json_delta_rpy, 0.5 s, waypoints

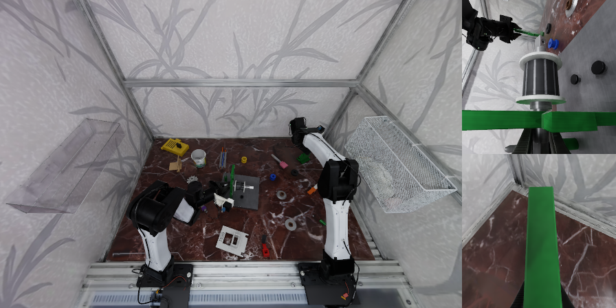R 554 -371 125, 36 -62 -69, -87 -50 -1, 24. L 343 68 90, 55 -82 -18, -27 3 -96, 16. Camera -51 61 800, 64 -1 -77, -1 -100 0

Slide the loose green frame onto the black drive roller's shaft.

{"right": {"position": {"x": 0.1, "y": 0.7, "z": -7.2}, "rotation": {"roll": 0.2, "pitch": 0.9, "yaw": 0.1}, "grip": 0.21}, "left": {"rotation": {"roll": 0.0, "pitch": 0.1, "yaw": 0.0}, "grip": 0.00}}
